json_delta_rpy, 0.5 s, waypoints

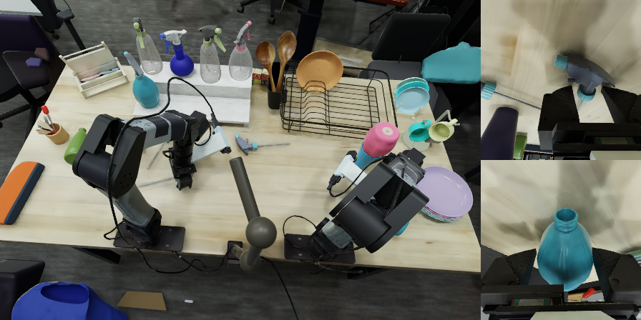R 106 -445 33, -17 -29 -94, 84 -54 2, 92. L 204 200 15, -9 22 -97, -91 -41 -1, 48. Camera -186 -20 849, 49 2 -87, 7 -100 1

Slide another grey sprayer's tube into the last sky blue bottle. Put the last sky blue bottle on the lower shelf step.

{"right": {"position": {"x": -2.2, "y": 2.2, "z": -3.2}, "rotation": {"roll": 0.2, "pitch": 0.3, "yaw": -0.3}, "grip": 1.00}, "left": {"position": {"x": 1.4, "y": 0.0, "z": -0.7}, "rotation": {"roll": -0.1, "pitch": -0.3, "yaw": 0.1}}}
